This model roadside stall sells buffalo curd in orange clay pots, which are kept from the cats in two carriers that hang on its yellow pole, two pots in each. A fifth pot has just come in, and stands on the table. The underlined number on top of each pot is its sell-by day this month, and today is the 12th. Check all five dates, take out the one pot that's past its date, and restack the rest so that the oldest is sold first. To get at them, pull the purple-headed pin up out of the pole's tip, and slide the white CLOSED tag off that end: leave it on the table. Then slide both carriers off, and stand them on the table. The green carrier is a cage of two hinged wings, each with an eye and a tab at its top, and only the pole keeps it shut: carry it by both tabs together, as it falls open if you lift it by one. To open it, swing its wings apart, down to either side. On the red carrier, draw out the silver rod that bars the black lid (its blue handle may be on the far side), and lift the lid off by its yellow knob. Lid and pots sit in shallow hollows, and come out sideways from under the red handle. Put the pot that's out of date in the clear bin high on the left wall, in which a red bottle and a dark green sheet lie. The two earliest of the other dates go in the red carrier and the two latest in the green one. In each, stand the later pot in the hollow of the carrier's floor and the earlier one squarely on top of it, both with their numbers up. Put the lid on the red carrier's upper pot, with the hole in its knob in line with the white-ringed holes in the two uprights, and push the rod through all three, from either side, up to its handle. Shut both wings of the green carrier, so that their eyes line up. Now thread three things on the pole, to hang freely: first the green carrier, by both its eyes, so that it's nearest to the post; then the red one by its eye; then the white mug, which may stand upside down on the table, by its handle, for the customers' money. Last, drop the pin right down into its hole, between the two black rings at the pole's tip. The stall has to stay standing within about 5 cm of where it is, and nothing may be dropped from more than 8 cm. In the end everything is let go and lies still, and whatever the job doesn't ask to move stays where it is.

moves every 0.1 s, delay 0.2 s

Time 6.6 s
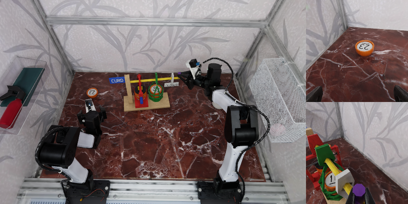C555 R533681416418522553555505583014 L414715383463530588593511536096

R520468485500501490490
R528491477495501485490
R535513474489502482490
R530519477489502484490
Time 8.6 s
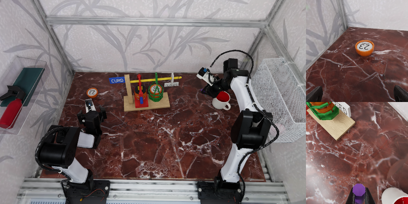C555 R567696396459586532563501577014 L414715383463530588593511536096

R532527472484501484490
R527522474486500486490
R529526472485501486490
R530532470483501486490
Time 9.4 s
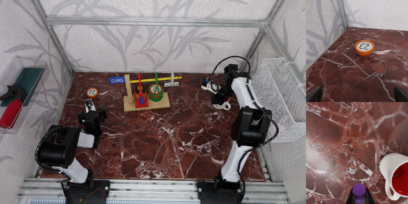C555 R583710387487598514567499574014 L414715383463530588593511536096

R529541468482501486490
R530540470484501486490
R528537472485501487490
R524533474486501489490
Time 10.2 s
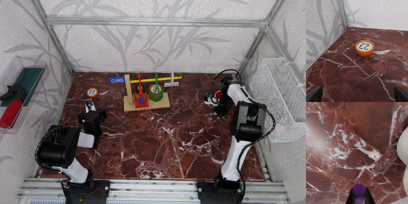C555 R596730379511599494568497573014 L414715383463530588593511536096

R505516481492501499490
R504516481492501500490
R503515482492501500490
R503516481492500501490
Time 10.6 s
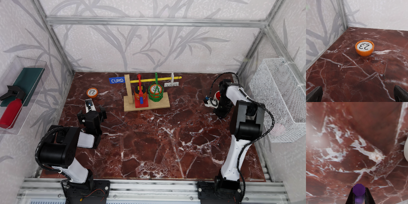C555 R598733379514599493568495573014 L414715383463530588593511536096

R502516481492500501490
R502513481492500501490
R502510481492501501490
R501508481492500501490
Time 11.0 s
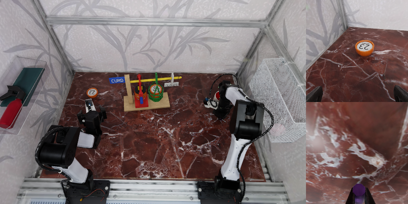C555 R598736379515599493568495573014 L414715383463530588593511536096

R501507480492500501490
R501507480492500501490
R501507480492500501490
R501505482493500501490
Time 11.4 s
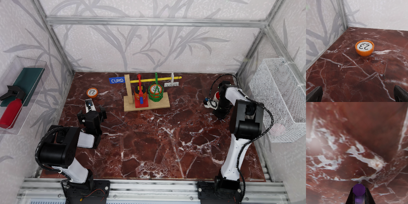C555 R598737378515599493568495573014 L414715383463530588593511536096

R501502487494500501490
R500501491496500501490
R499500496
hold
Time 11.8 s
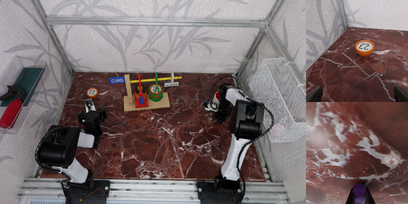C555 R598738374514598487569500572014 L414715383463530588593511536096

hold
hold
hold
hold
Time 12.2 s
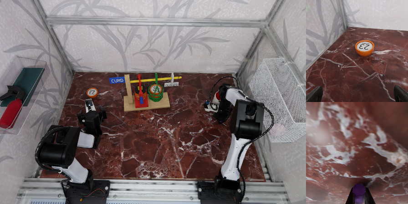C555 R598738373514598486569501573014 L414715383463530588593511536096

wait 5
R500499502501500500520
R500499502501500500520
R500499501500500500516
R500499502
R500499502
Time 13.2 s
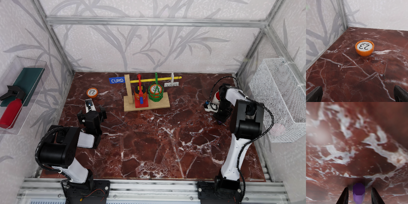C555 R598738373514598486569501573032 L414715383463530588593511536096

hold
R499489499
R499479499
R496461500502500501507
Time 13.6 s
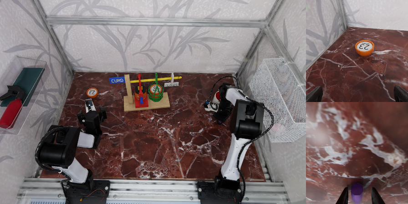C555 R598737374514598486569501573033 L414715383463530588593511536096

R493447501504501502507
R479445505511504505500
R466446510517508508500
R455452513522510511500
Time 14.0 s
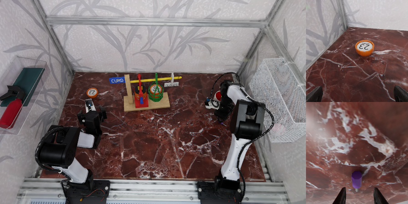C555 R598728375512598487569501572039 L414715383463530588593511536096

R450459514523511513500
R451466515523512514500
R453467518524513514500
R454466522526513514500
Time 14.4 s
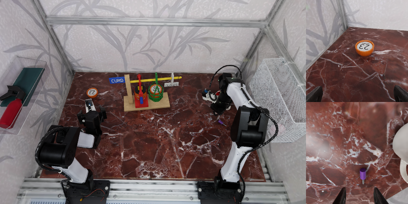C555 R585716378503600506575494566039 L414715383463530588593511536096

R454464524528513515500
R455462525529513515500
R456460526529514516500
R456459527530514516500
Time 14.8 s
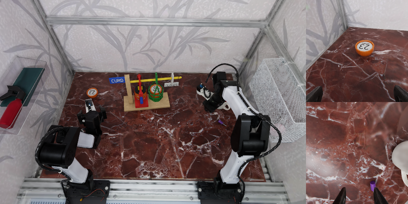C555 R572710382494596526582490557039 L414715383463530588593511536096

R456458528530514516500
R457456528530514517500
R458453529531514517500
R460451529532515516500
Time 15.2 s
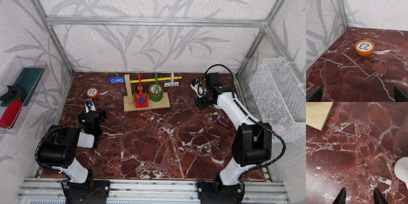C555 R558703387487587547588489546039 L414715383463530588593511536096

R461449529532516516500
R461446529533516517500
R462443529534516517500
R463441528534517518500
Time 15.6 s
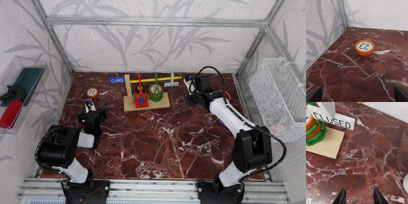C555 R544697393483574565593490535039 L414715383463530588593511536096

R464438528534517518500
R468442526531516518500
R473450524528515517500
R486462519521512513500
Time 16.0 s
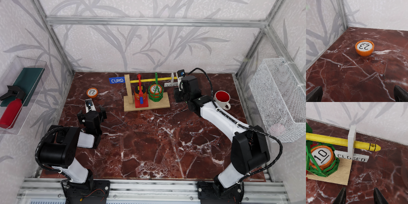C555 R530686399483553583597493524039 L414715383463530588593511536096

R495467514516509510500
R501469510513507508500
R501471508511506507500
R500473507510504507500
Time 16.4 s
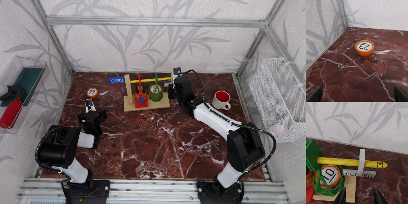C555 R527683402487544589598496517039 L414715383463530588593511536096

R499475506509504507500
R498477505509503506500
R498480503507502505500
R498485502505500503500
